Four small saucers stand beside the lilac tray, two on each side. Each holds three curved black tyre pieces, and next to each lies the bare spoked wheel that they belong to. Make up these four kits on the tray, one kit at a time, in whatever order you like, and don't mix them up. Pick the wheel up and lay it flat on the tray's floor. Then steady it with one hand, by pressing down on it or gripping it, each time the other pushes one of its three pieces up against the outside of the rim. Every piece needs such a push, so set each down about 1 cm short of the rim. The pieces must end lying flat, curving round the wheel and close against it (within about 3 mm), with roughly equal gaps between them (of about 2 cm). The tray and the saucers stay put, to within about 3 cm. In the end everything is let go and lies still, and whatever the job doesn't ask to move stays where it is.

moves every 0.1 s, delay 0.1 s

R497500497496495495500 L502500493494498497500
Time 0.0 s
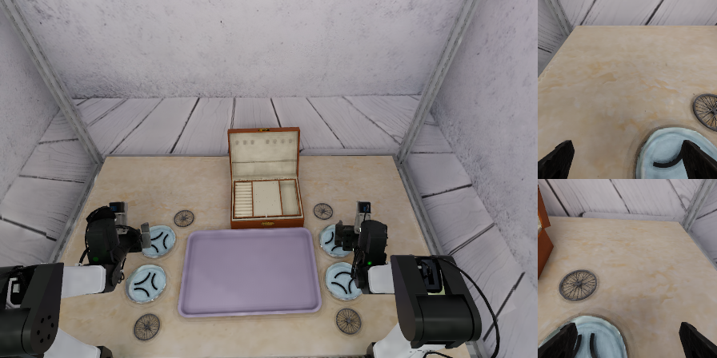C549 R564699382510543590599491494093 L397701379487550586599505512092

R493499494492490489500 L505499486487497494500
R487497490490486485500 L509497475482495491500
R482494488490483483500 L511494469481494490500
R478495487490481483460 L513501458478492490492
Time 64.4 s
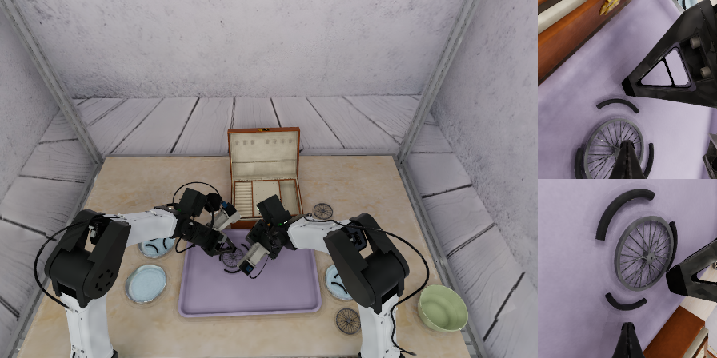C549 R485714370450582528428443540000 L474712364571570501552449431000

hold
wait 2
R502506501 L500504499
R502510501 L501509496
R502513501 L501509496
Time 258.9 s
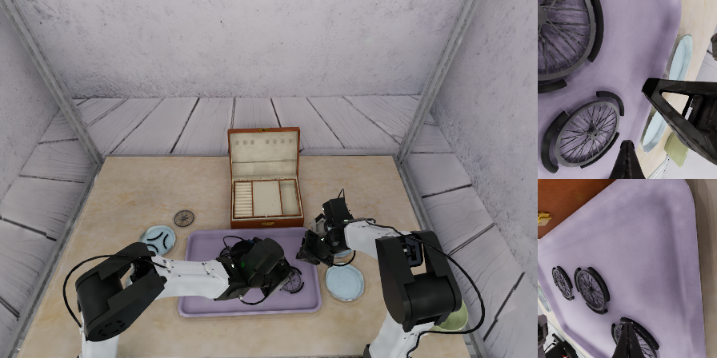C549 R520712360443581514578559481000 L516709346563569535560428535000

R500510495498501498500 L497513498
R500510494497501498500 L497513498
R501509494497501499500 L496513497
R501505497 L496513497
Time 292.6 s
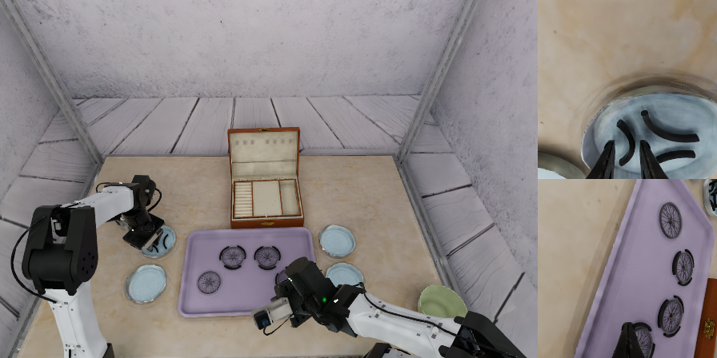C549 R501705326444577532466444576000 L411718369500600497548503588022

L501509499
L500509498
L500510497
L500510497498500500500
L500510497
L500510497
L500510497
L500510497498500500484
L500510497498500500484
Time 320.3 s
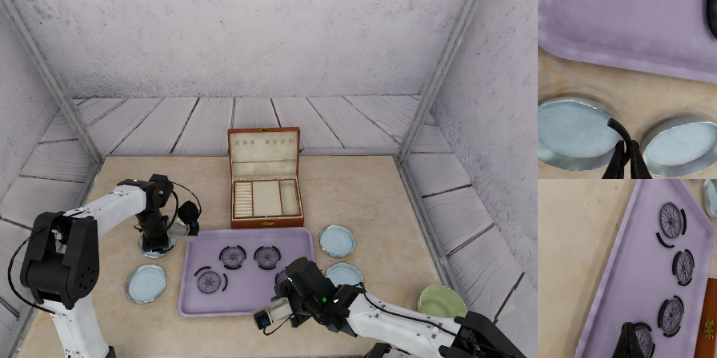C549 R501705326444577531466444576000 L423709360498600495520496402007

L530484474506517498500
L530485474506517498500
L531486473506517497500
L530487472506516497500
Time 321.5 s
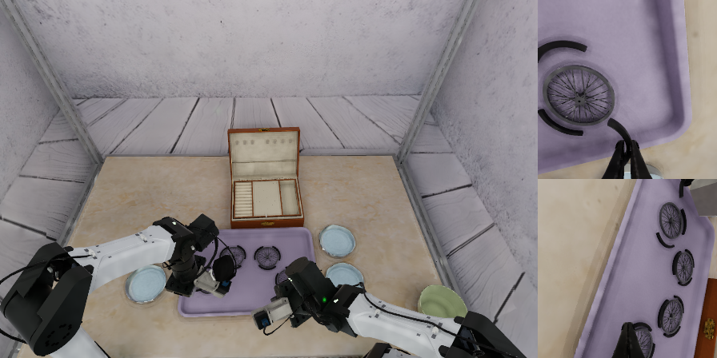C549 R501705326444577531466444576000 L447710333497600497472496404007

L511498497505509496500
L508496499504506497500
L506497502504507497500
L506497504504509497500
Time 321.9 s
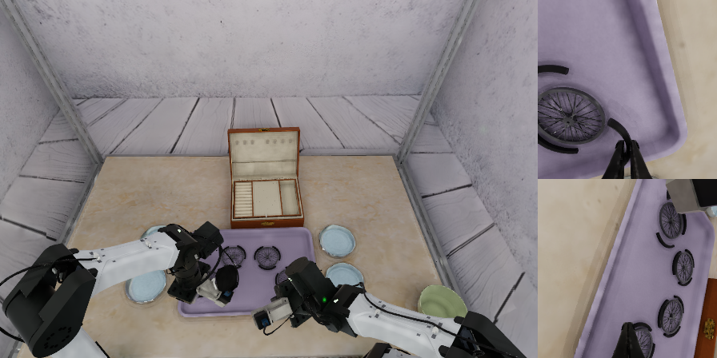C549 R501705326444577531466444576000 L449712331497600498465497406007

L505500503504511497500
L504502502503513498500
L504502502503511498500
L504499503503508498500
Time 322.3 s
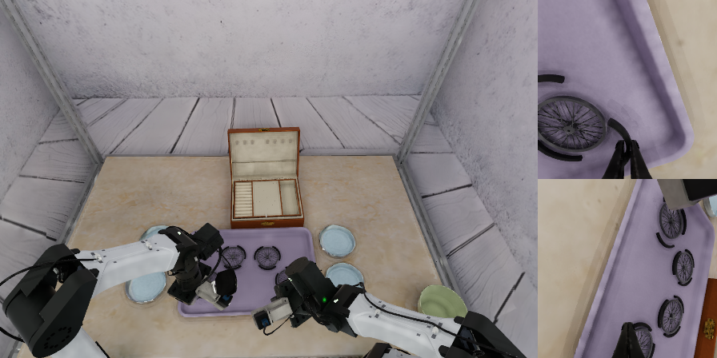C549 R501705326444577531466444576000 L450714331498600499457499410007

L503497503502505498500
L503496502502503498500
L503496502502502499500
L503496501
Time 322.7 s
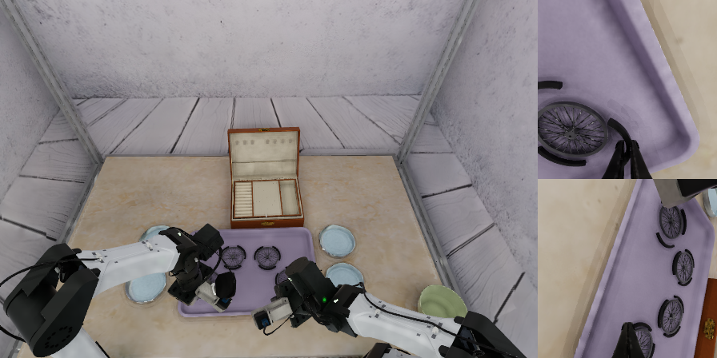C549 R501705326444577531466444576000 L450715332499600500452499412007

L502496501
L502496501
L501496502
L501496502
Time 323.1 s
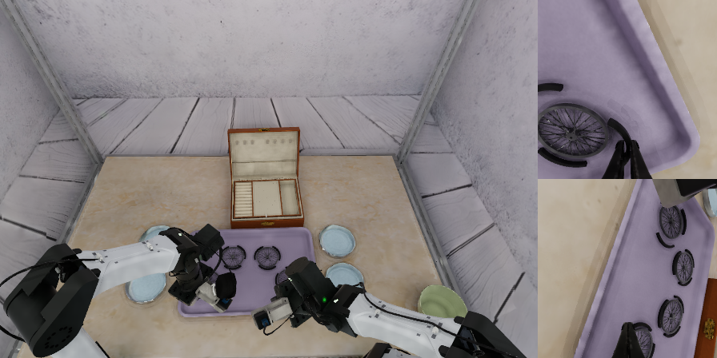C549 R501705326444577531466444576000 L450714332499600500452500413007

L501496502
L501496502
L501497502
L500498502
L500499501
hold
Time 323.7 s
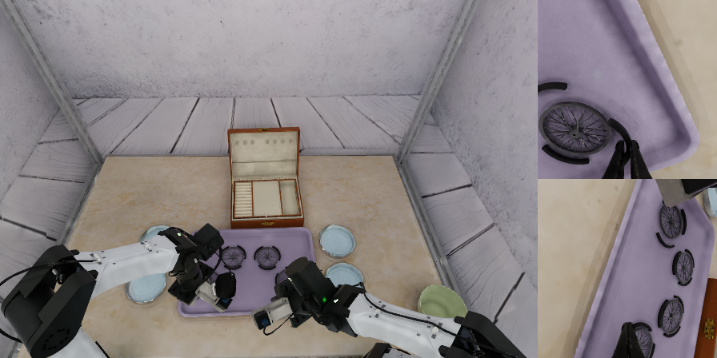C549 R501705326444577531466444576000 L451714332500600501451501413007

hold
R499500500 L502503501500495500500
L503507500500491500500
L503509500500491500500
L502512500500494500500
L500512499499496501500
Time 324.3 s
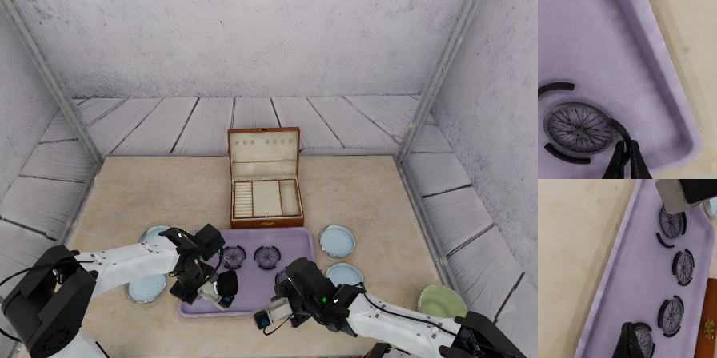C549 R501705326444577531466444576000 L452714332501600502456503410007

L498512497499497502500
L497512496498498502500
L496512496498498502500
L495511496497498502500
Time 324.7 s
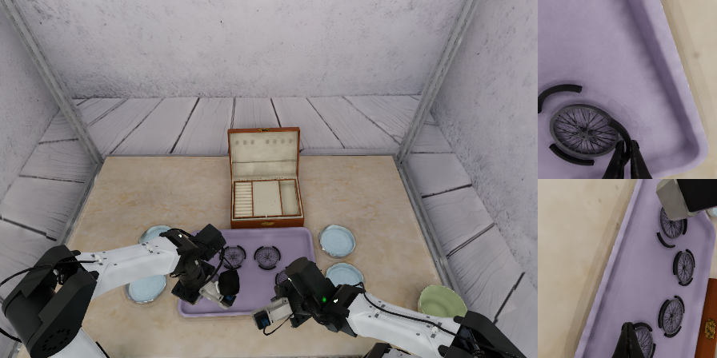C549 R501705326444577531466444576000 L453714333502600504457504410007

L495511496497498503500
L496510496498499502500
L498506497
L499503499500499501506
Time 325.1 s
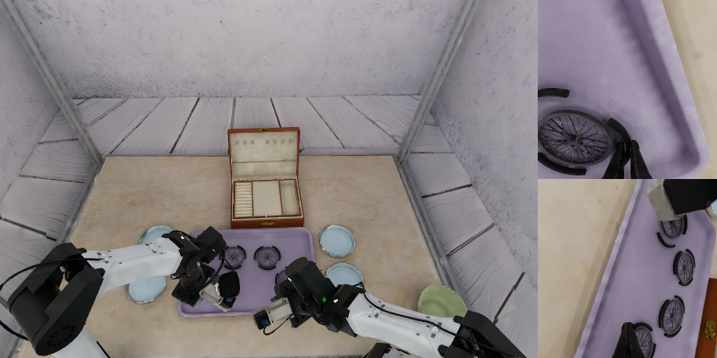C549 R501705326444577531466444576000 L452717332500600502458502409007

L500502501500499500506
L503492504501500499505
L505483506502500498500
L503478503501501499500
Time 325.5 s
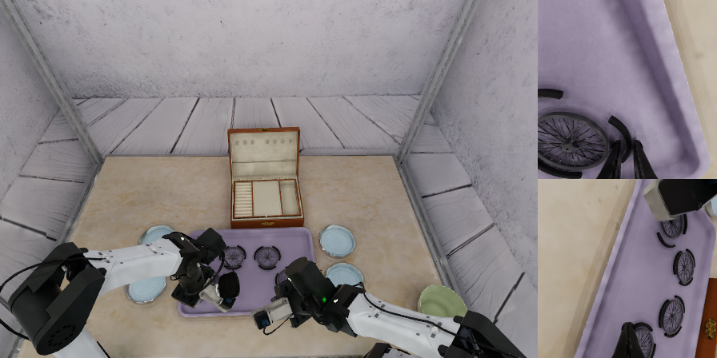C549 R501705326444577531466445576000 L451717332500600502459501409012

L500476500500501500500
L499477498499494496500
L499479499499488491500
L500481505499483486500
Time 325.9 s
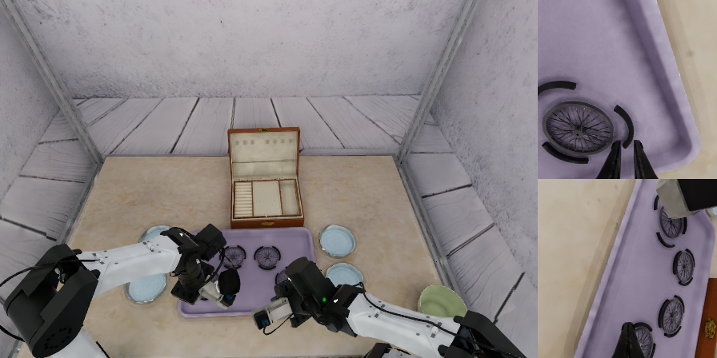C549 R501705326444577531466444576000 L452713332500600502461502408012

L501483509498481484500
L503488512496480482488
L506490515496481481488
L507491517495481480500
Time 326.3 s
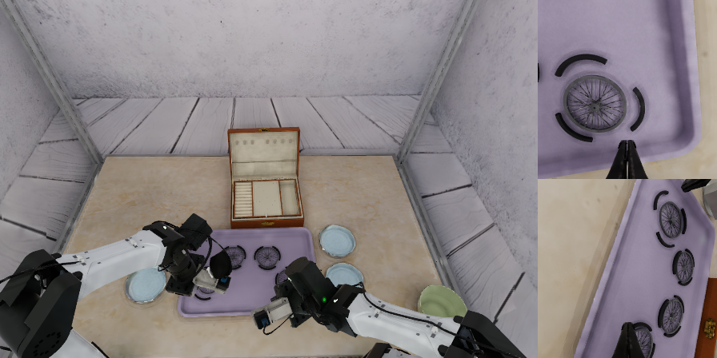C549 R501705326444577532466444576000 L449710336512599502480504402001

L508491518495481480500
R492498503 L509492518494482480500
R483497506 L509493519494482480500
R470497510 L510494519493483480500
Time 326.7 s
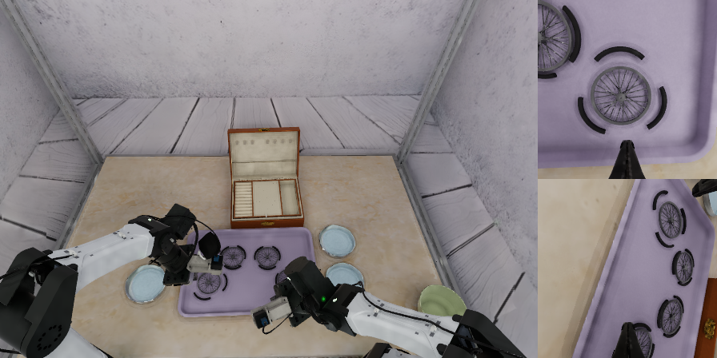C549 R500705327445577531466445576000 L448709341526597501502500400000

R463497513 L510493520493484480500
R469498511 L511493516495488483500
R469498512 L511491517496489484500
R467498513 L512490519496489484500
